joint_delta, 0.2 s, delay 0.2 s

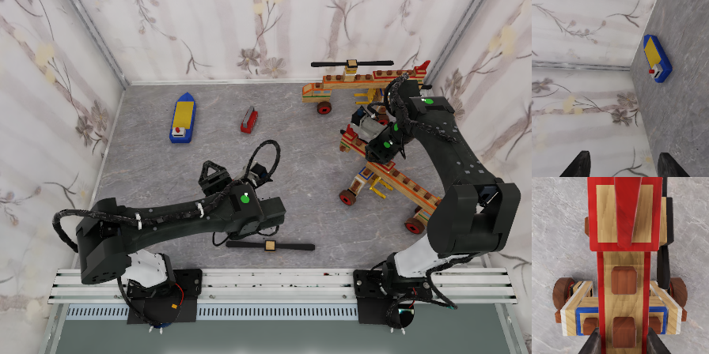R joints 4 91 78 -66 -9 -43, 323 -267 155, 18 16 -97, 72 -69 2, 31. L joints -70 87 65 -84 -74 -25, 229 159 230, 87 43 -25, -17 -22 -96, 49. Camera -127 9 879, 47 2 -88, 1 -100 -2

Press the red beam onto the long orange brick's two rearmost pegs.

R518523490505507506469
